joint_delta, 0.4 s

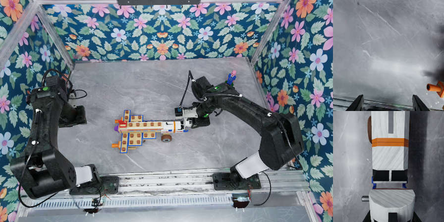R joints 28 86 65 -58 -15 -61, 237 -125 127, 1 31 -95, 100 2 2, 39. L joints 15 73 66 -74 2 6, 224 365 173, 14 3 -99, 17 -99 -1, 54. Camera -148 10 877, 51 -2 -86, -3 -100 1

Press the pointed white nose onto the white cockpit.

R500503496501501504461 L500500500500500500499
